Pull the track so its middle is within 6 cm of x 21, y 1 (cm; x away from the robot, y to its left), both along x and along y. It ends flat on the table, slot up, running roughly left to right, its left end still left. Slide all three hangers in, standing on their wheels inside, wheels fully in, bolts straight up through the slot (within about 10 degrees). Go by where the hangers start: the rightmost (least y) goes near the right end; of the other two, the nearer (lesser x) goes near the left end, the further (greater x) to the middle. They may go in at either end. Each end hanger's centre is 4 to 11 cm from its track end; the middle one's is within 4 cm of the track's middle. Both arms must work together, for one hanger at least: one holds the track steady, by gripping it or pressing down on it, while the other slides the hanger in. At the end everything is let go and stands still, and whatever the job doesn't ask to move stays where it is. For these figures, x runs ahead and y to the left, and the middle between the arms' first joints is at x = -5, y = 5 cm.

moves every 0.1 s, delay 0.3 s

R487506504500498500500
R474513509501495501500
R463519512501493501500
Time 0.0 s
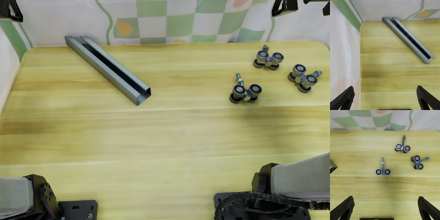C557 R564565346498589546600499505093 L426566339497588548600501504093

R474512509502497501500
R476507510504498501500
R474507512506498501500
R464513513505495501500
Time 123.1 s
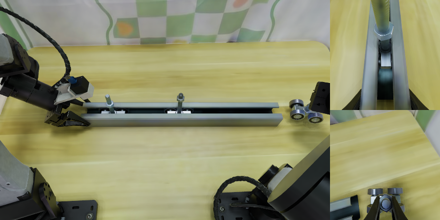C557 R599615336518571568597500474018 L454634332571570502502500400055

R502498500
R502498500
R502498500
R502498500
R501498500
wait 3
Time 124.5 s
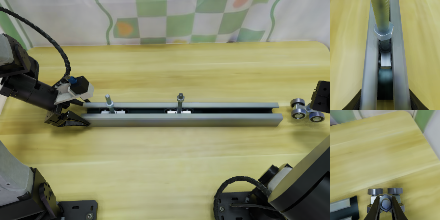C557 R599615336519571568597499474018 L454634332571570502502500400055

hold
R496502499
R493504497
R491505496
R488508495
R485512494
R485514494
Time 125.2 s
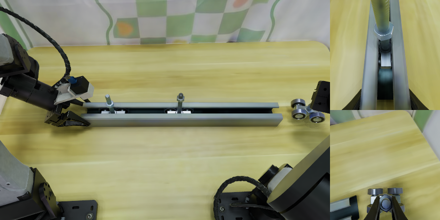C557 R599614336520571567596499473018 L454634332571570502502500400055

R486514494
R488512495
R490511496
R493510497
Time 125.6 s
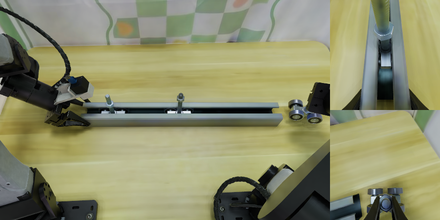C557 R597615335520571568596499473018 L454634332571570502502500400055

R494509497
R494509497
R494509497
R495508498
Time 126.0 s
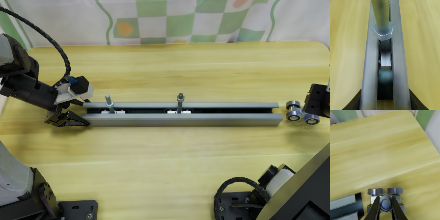C557 R596615335520571568596499473018 L454634332571570502502500400055

R497504499
hold
R501498501
R502498502
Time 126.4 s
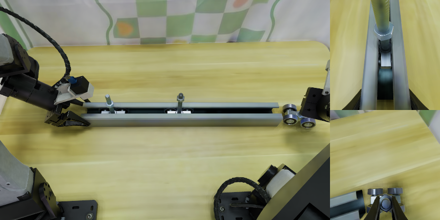C557 R594618334519572567596500473018 L454634332571570502502500400055

hold
hold
hold
hold
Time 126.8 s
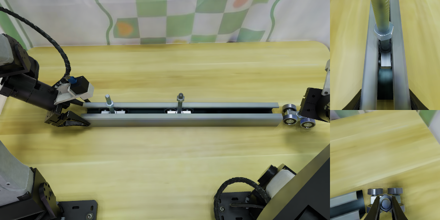C557 R594618334519571567596499473018 L454634332571570502502500400055

hold
R497502500498500501500
R494503500
R492505501497500501500
R494505499497500501500
R494504496497501501500
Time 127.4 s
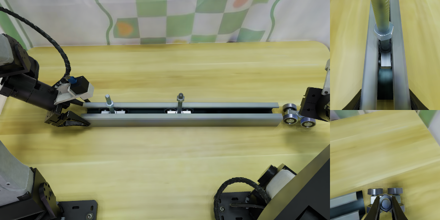C557 R594617334519571567596499473018 L454634332571570502502500400055

R494504493498502501500
R492504491
R490505490
R492505491498501502500
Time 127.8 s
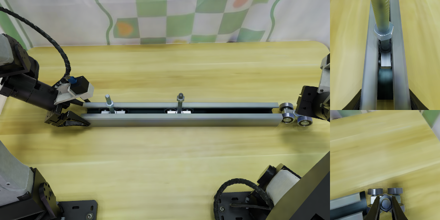C557 R592618335519572567597498474018 L454634332571570502502500400055

R492505495497498502500
R491504498497495502500
R489504500497492501500
R488503501498490501500
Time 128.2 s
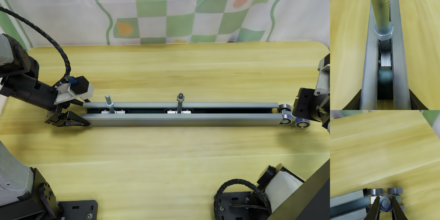C557 R590618334519572567596498474018 L454634332571570502502500400055

R486502503499489502500
R488502502499491502500
R487501502499490502500
R486501503499489503500
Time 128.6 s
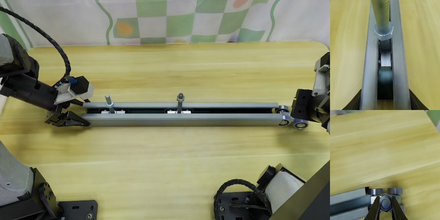C557 R589618334517572567597497478018 L454634332571570502502500400055

R484500503499488503500
R483500504498488503500
R481500503498487504500
R482500503498488504500
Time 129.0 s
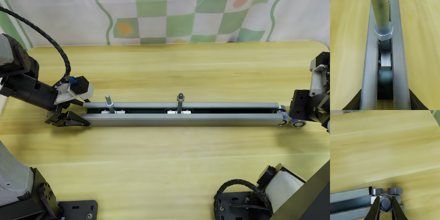C557 R587619335513572568599496485018 L454634332571570502502500400055

R482500501498491504500
R481501499498493504500
R481501498498494505500
R481501498498495505500
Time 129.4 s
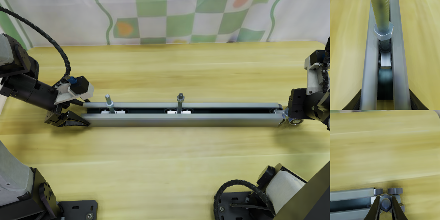C557 R585618336509572569600496492018 L454634332571570502502500400055

R482501497499496504500
R486501497499497504500
R487501496499499503500
R488502496499500503500
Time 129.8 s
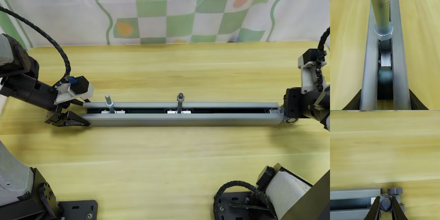C557 R581618337504573569600496498018 L454634332571570502502500400055

R486502496499500503500
R487503496498501503500
R491503496498502503500
R489504496498501503500
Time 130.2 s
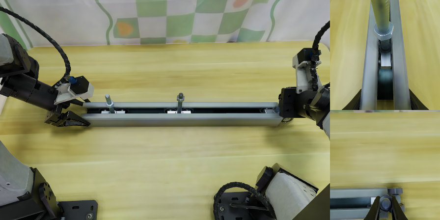C557 R577618337503572569600497499018 L454634332571570502502500400055

R488503496499501503500
R488503496
R489502496
R492502497
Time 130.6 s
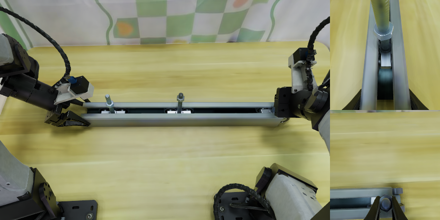C557 R575618337503572569600497498018 L454634332571570502502500400055

R493502496
R493502496
R491502496
R491502496
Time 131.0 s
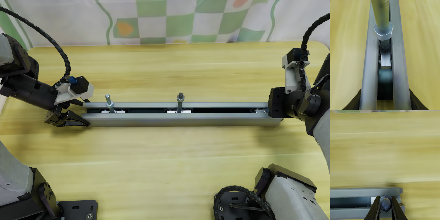C557 R572618337502572569600498499018 L454634332571570502502500400055

R494502497
R495502497
R495502497
R493502496
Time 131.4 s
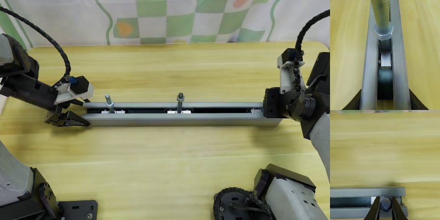C557 R569618336502572569600498499018 L454634332571570502502500400055

R492502496
R495502497
R496502497
R496502497498503500500
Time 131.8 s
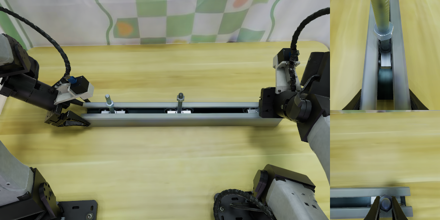C557 R566618336502572569600498499018 L454634332571570502502500400055

R494502497
R494502496
R497502496
R501502496499503500500
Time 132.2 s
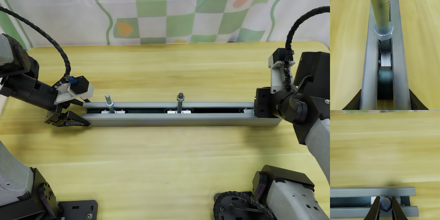C557 R564618336501573569600499500018 L454634332571570502502500400055

R503502497
R504502497
R504502497
R503502497
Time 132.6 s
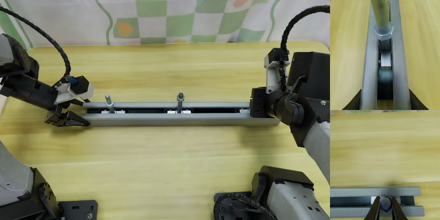C557 R562618336501573569600500499018 L454634332571570502502500400055

R503502497
R503502497
R502502498
R501502499
hold
